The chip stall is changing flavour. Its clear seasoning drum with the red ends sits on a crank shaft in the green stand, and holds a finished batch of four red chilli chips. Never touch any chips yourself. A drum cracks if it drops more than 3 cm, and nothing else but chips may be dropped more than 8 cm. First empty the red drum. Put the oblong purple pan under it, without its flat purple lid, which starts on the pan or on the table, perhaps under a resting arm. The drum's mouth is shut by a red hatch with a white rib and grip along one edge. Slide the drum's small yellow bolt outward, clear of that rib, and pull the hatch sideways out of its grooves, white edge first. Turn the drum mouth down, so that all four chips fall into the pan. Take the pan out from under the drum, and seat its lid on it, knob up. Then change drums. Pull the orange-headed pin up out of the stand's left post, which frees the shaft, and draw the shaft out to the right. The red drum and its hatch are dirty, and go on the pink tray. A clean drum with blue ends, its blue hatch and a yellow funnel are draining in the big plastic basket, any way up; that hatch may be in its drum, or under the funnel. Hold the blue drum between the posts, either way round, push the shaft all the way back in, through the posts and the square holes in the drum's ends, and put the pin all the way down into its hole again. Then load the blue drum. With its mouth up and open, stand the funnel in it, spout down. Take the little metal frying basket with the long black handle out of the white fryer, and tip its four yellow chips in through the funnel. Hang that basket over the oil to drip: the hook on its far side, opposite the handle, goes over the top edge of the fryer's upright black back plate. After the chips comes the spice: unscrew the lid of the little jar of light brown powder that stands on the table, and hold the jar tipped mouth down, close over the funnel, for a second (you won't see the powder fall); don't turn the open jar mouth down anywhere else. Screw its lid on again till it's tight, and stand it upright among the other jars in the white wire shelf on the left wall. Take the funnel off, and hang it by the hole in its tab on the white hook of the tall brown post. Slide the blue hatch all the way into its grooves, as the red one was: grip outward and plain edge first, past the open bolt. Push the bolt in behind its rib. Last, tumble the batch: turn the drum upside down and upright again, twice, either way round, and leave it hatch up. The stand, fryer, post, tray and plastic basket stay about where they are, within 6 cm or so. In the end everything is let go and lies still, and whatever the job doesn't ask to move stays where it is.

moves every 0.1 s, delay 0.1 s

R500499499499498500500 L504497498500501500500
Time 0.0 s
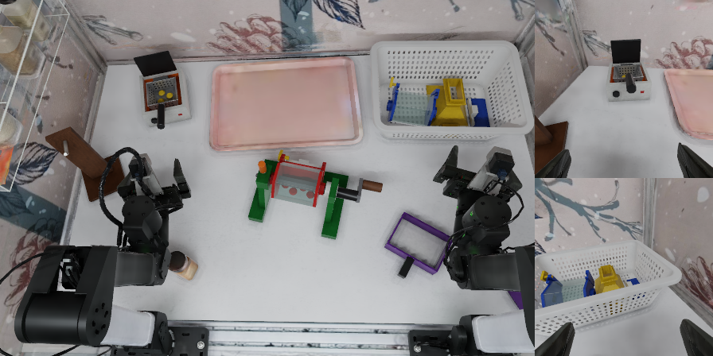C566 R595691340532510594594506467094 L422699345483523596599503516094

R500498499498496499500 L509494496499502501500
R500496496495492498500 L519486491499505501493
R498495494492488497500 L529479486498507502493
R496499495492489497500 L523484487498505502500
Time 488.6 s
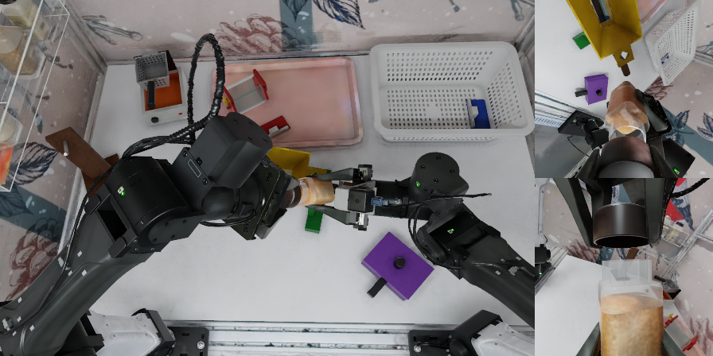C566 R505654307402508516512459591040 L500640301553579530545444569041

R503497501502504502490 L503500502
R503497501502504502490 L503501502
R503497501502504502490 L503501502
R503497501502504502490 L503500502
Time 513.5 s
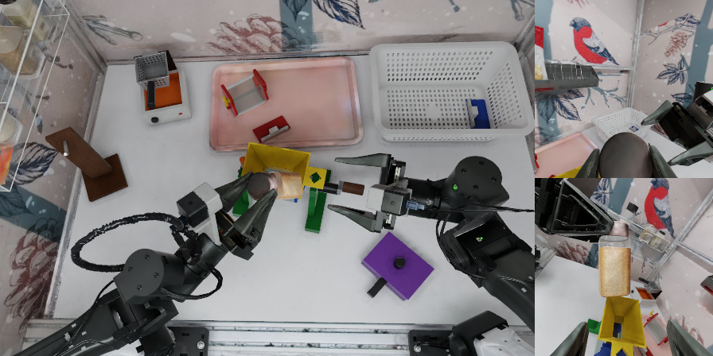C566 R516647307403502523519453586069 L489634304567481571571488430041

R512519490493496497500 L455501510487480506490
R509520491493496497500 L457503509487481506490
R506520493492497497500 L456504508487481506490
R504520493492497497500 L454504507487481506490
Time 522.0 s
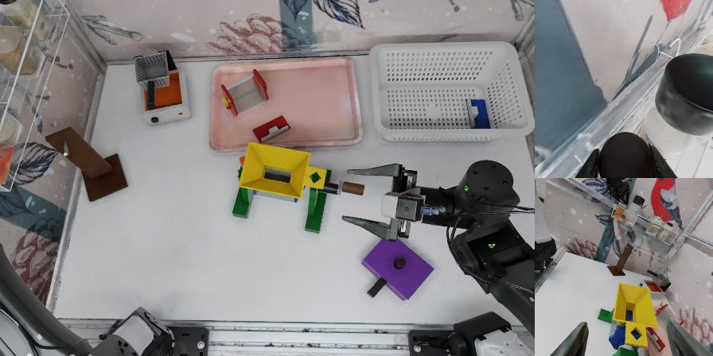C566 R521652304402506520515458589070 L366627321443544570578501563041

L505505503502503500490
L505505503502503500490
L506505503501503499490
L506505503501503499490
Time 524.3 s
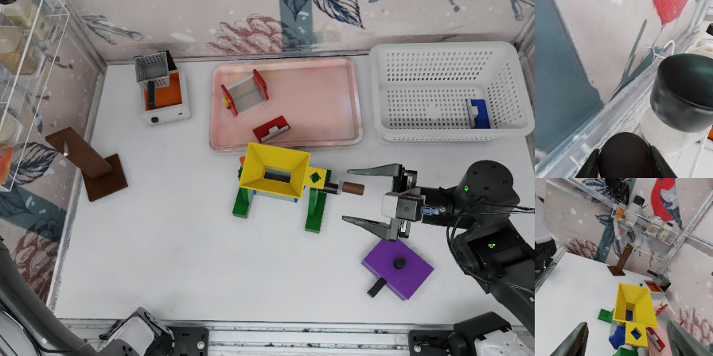C566 R521652304402506520515458589070 L367627322444541572579501561041

L502505500
L501505500
R502500504499502500500 L501505500499500499518
R503501507497503499500 L501505500499500499518
R508504516494509497500 L500505500499500499517
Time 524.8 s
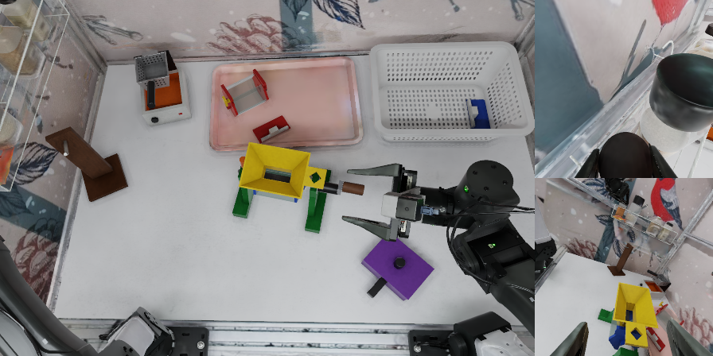C566 R521652304402506520515458590070 L367627322444541572579501561049

R512506525490514496500
R518506533488518494500
R521505537487521494500
R524507537486522493495
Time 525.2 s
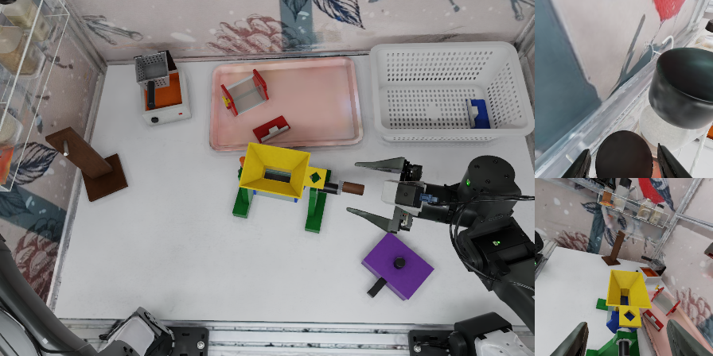C566 R525656310406513531526466591070 L367628322445542572580500560058

R526511535484522492495
R528512534483522492495
R530512533483523492500
R532511533483522492500 L501498498
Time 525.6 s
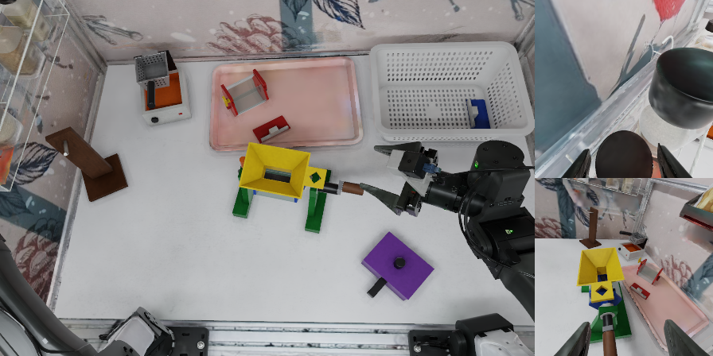C566 R533659321416526549544478587064 L367628322445542572580500560058

R533510533483522492500 L502496496
R534508535483522492500 L506491491
R534508535482522493500 L510484486
R524505524487515495500 L509482488
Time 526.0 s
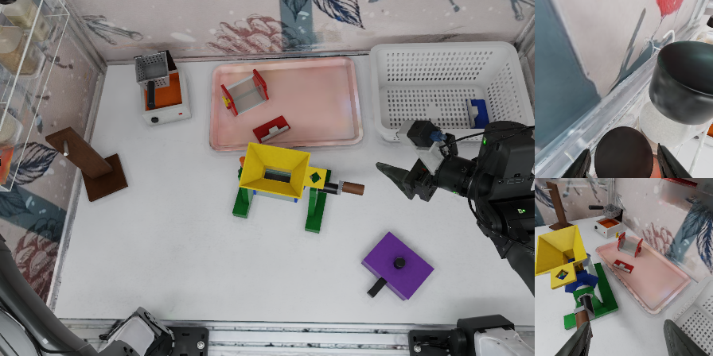C566 R543663330431541560561489578064 L368629321446544572580500560058

R524505525488514495495 L512478486
R526505527487515495495 L514480485501501502500
R523501526490513496500 L512484487
R525502528490514496500 L517487488499503504500
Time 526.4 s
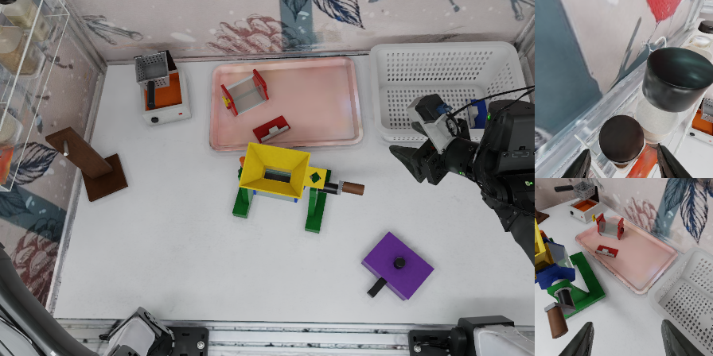C566 R550665337442552562571495570060 L370625318445543572580500560058

R526503529489514496500 L521490490498506506500
R524501530490513496500 L521493492498506506500
R526504532489513496500 L525498494497509508500
R526507531488513496500 L528506498495511508500
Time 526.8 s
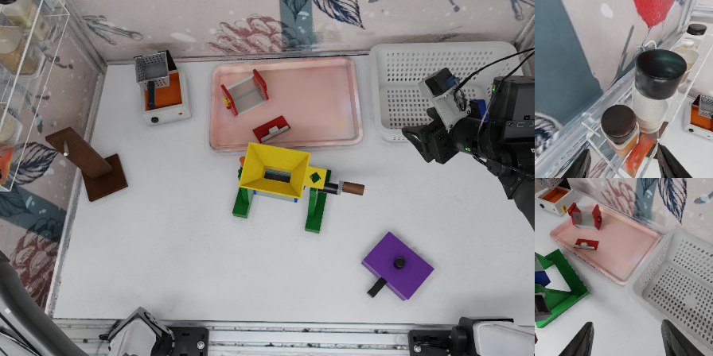C566 R559667347454562563581500559060 L376621314445540574581505558058

R527507532489513497500 L528510500494512509500
R529510532488514497495 L530509501494513510496
R530512532488514497495 L530510501494513511500
R530513533488514496500 L530510501495513512500
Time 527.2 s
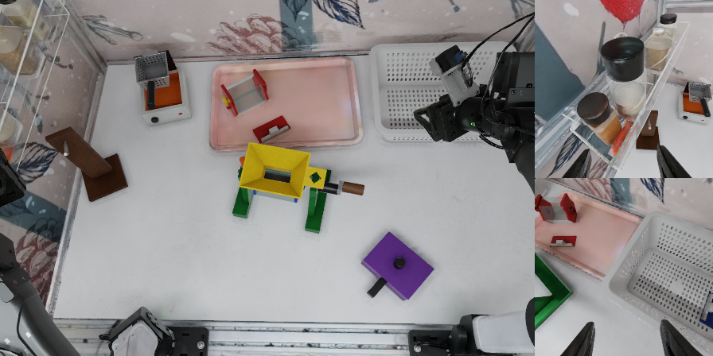C566 R567670357464571560588504547057 L386624313452539579587514546056

R531517531488514496500 L528509500495513513500
R532520528488514496500 L526508500495512514500
R533521527488514496500 L526506501495511515500
R524514518491510497500 L516503501497507511500
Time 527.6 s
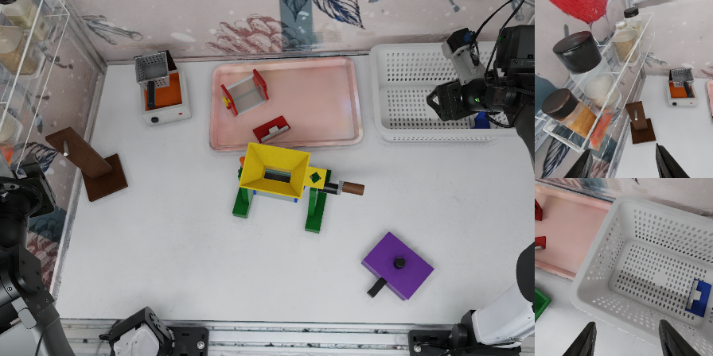C566 R577676366475580555594506533055 L397628313461538584592526531055

R524516517491510497500 L514503500497506511500
R526519516490510497500 L515503499497506511500
R532523522490512496500 L522508501496509512500
R527521516491510497500 L516505500497507510500
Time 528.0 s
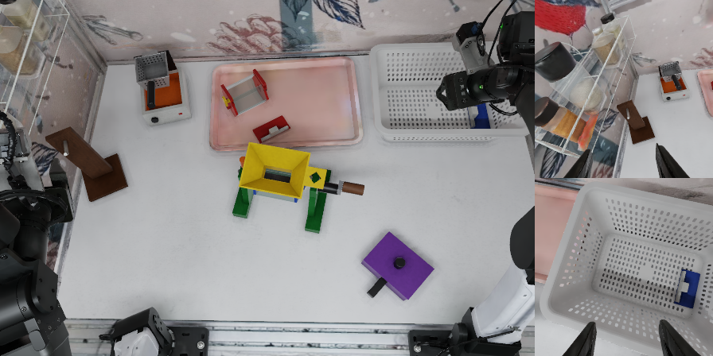C566 R584681372483585550597506523055 L405629313467537587591536519055

R527524511490510497500 L514505499497506510494
R527524511490510497500 L515506499497506511494
R532527515490511496500 L522509500496509511500
R527525511491509497500 L515507499497505509500
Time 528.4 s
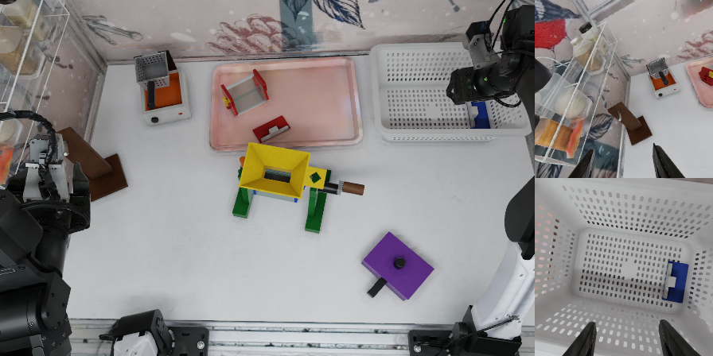C566 R593688377490590543599505512055 L413632313474537589589545507049

R527530506490509497493 L513507499497504510500
R527531504489509497493 L515510499496505511500
R530533507489510496500 L521513499495507512500
R524528505491508497500 L512509499496504509500
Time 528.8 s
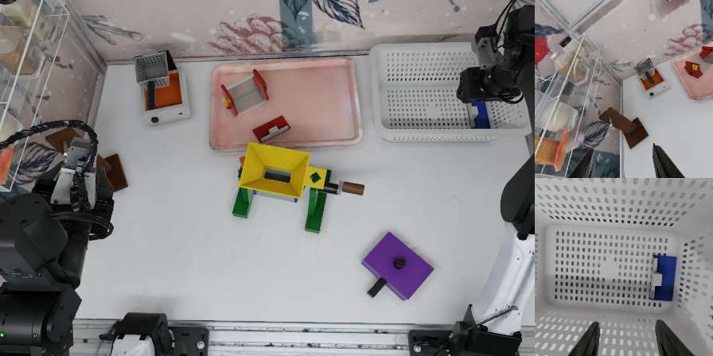C566 R601696379496593535600503502049 L421634313482537591585553495049

R516533500493506498491 L515512498495505511500
R508534498495503499491 L520514498495507513500
R505529500498502499495 L521514499495507512500
R503521502 L521516498495507514494
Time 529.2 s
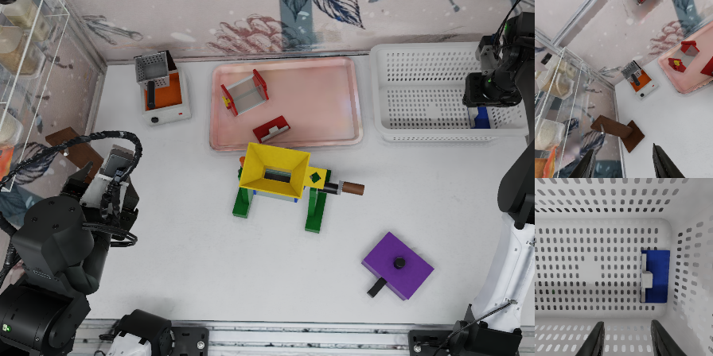C566 R605705379500596529600501496041 L431638313490540591578561482049

R503512504 L521516498495507515494
R503506505 L519515499495506514500
R503506504 L521517499495507515500
R502506502 L524519499495508516500
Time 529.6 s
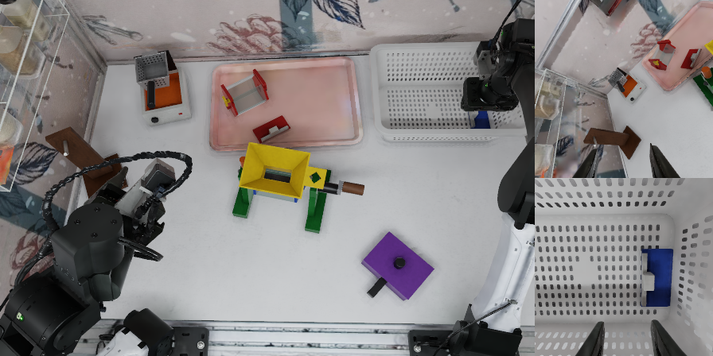C566 R606708379501596529600501495041 L440642311498542591567568470044

R502506502 L521517499496507514500
R502506501 L522518500496508515500
R502506501 L524519500496509516500
R502506501 L521516499497508514500
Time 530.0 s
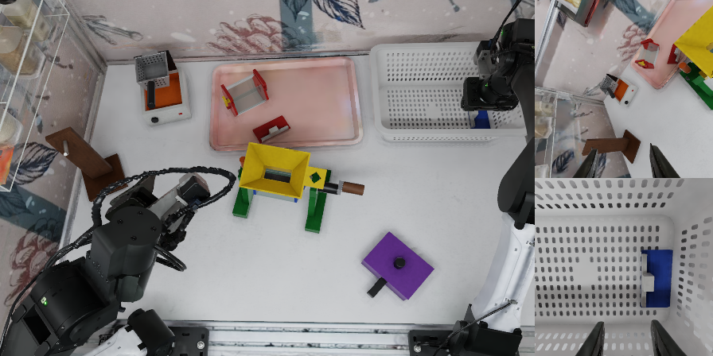C566 R606708379501596529600501495041 L449647311503546589553574460044

R502506501 L525518500497509515494
R502506501 L527519500496510515494
R502506501 L523516500497509513500
R502506501 L526518501497510514500
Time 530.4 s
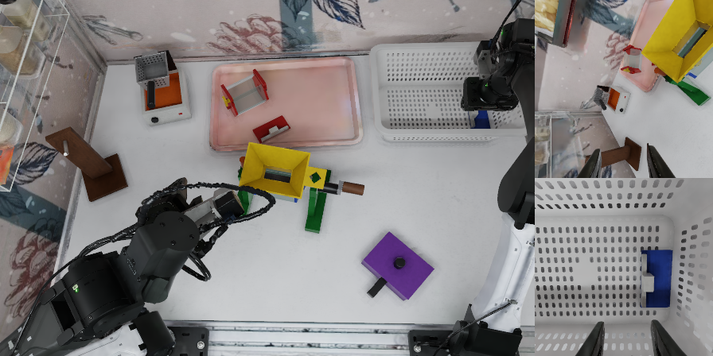C566 R606708379501596529600501495041 L459653310509551586536579450039

R502506501 L529518501497512514500
R501506500 L527514501498511512500
R501506500 L530515501497512512500
R502506500 L534517500496514512500
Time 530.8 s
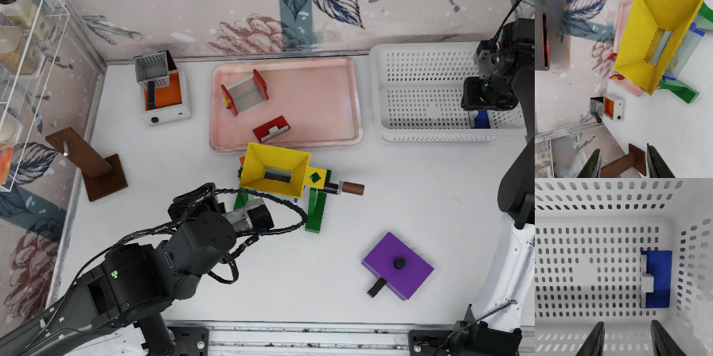C566 R606708380501596530600501495041 L468659309511556582518580443039

R501506500 L531514500497513510500
R501506500 L532514500497513510494
R502506500 L531510499497513509494
R501506500 L532510499497513508500
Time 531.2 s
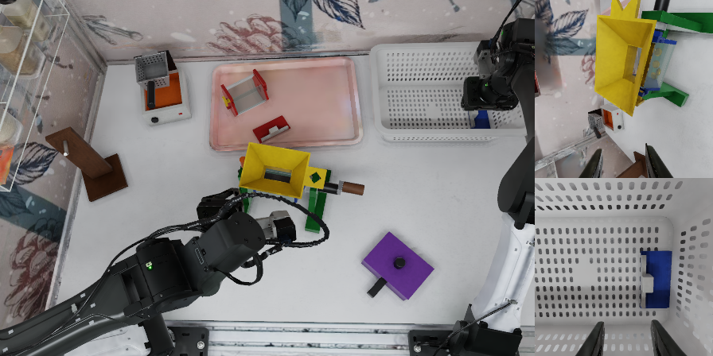C566 R606708380501596530600501495041 L476665309513561578502579439036

R501507500 L525504500498510505500
R501506500 L520501504499507502500
R501506500 L516500507500505501500
R501506500 L515502508500504501500
